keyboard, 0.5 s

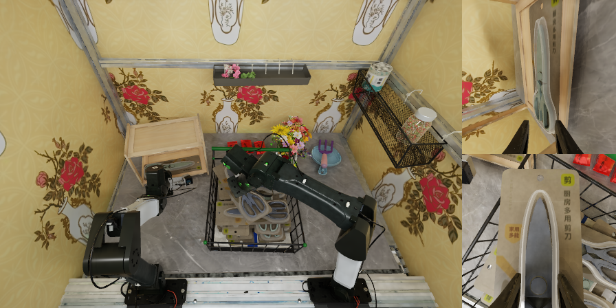R 29 664 414, -19 89 42, 88 -3 47, 38. L -273 788 534, -9 56 83, 9 83 -55, 28. Camera 884, 0 77 64, 100 0 0

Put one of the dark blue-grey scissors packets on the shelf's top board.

R> d5 r16 w1 q10 x38 L> d29 r52 s32 i7 e10 l1 z40
